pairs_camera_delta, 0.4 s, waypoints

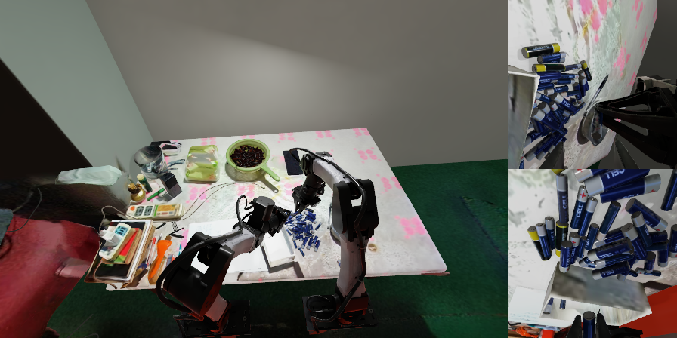R 177 167 903, -24 80 55, 65 55 -53, 10. L 121 181 866, 64 -5 76, 40 -83 -39, 36. Camera 904, -3 -65 -76

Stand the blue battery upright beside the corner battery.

R: position x=-19 y=+3 z=-9 rotation rx=-1.9 ry=-3.2 rz=+2.3 grip=-10 | L: position x=+2 y=-3 z=-1 rotation rx=+0.5 ry=+0.5 rz=-0.1 grip=-1
